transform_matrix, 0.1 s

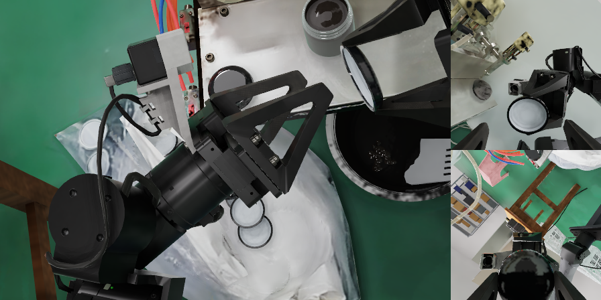R 221 -64 553, 23 86 -46, -77 -13 -63, 59. L 223 -2 559, 36 -93 8, -60 -16 78, 81. Camera 18 -5 1013, 36 15 -92, -24 -94 -25
right matrix: 0.602 -0.766 0.226 0.221 -0.491 -0.133 0.861 -0.064 -0.629 -0.629 -0.456 0.553; gripper: 0.059
left matrix: 0.716 -0.597 0.362 0.223 0.332 -0.164 -0.929 -0.002 0.614 0.785 0.081 0.559; gripper: 0.081

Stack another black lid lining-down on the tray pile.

right matrix: 0.675 -0.705 0.220 0.222 -0.531 -0.257 0.807 -0.062 -0.513 -0.661 -0.548 0.547; gripper: 0.052
left matrix: 0.769 -0.513 0.381 0.225 0.283 -0.262 -0.923 0.013 0.573 0.818 -0.057 0.516; gripper: 0.082
